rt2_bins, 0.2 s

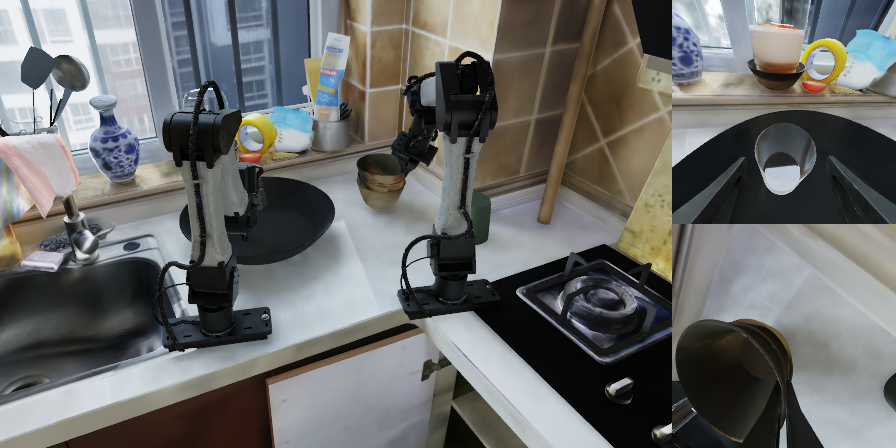R 381 -253 304, 36 9 -93, -56 -77 -29, 5. L 376 180 291, 96 11 -25, 13 -99 9, 81. Camera -756 150 898, 83 -16 -53, -19 -98 0

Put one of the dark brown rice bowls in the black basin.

0 127 128 155 126 126 132 255 117 138 156 118 147 130 30
